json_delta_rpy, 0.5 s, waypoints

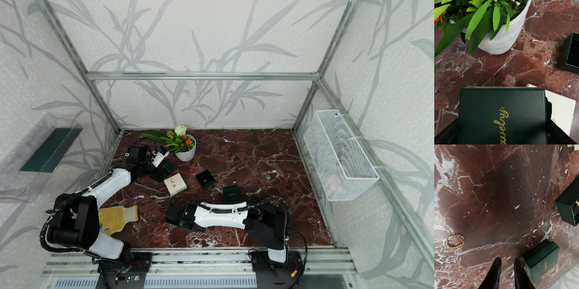R 175 -4 66, 47 -13 -87, 86 -14 48, 17. L 385 202 110, 53 -35 -77, -61 -79 -5, 85. Camera -115 -59 905, 63 -1 -77, -1 -100 0

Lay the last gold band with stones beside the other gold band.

{"right": {"position": {"x": 167.7, "y": -1.4, "z": 3.2}, "rotation": {"roll": 7.9, "pitch": 24.4, "yaw": 33.4}, "grip": 0.18}, "left": {"position": {"x": -0.1, "y": -0.3, "z": 0.1}, "rotation": {"roll": -0.1, "pitch": 0.0, "yaw": -0.1}, "grip": 0.86}}
